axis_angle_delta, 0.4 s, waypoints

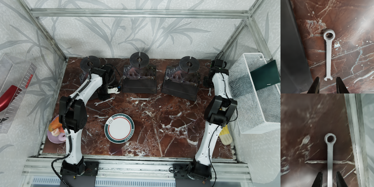R 528 -493 17, 17 -31 -94, -23 -94 27, 21. L 408 223 47, -8 17 -98, -92 -39 1, 25. Camera 28 -32 927, 43 2 -90, 3 -100 -1

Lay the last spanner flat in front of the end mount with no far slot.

right position: -0.1 0.0 0.8; rotation: -0.78 0.63 0.02 0.1; gripper: 0.0
left position: -0.2 0.0 0.2; rotation: 0.16 0.92 -0.36 0.5; gripper: 2.6
